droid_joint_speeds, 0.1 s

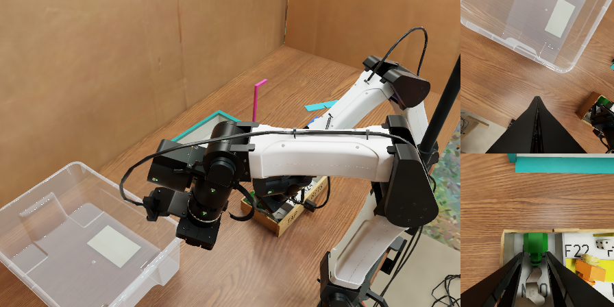R joints 61 123 81 -35 27 61, 287 96 30, 50 -4 -87, -6 -100 1, 35. L joints 28 80 74 -67 1 1, 261 384 204, 26 12 -96, 45 -89 1, 0. Camera -44 666 779, 46 -60 -66, -79 -61 0

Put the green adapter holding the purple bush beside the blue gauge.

[0.00, 0.00, 0.00, 0.00, 0.00, 0.00, 0.63, 0.00, 0.00, 0.00, 0.00, 0.00, 0.00, 1.00]
